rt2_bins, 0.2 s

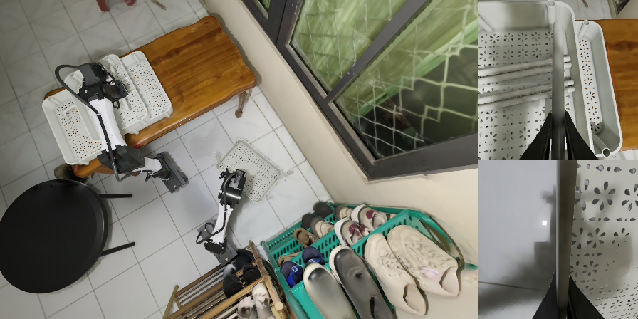R 267 -27 65, 4 16 -99, 98 21 7, 4. L 103 584 587, 17 53 -83, 97 -22 6, 16. Camera 236 -124 1402, 12 16 -98, 79 -62 0

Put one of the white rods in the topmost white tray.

0 128 128 128 128 128 128 255 123 141 121 125 131 128 255
